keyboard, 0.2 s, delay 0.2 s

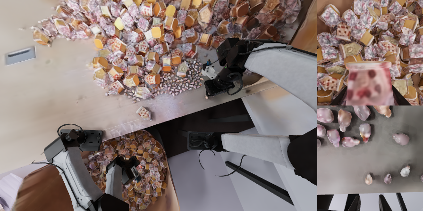R 254 476 150, 6 99 -15, 95 -1 30, 26. L -163 822 -287, 27 91 -31, -74 -1 -67, 56. Camera 528, 1 98 19, 100 -1 0

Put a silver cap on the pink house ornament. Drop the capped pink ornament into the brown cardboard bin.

R> x1 L> f14 s1 x10
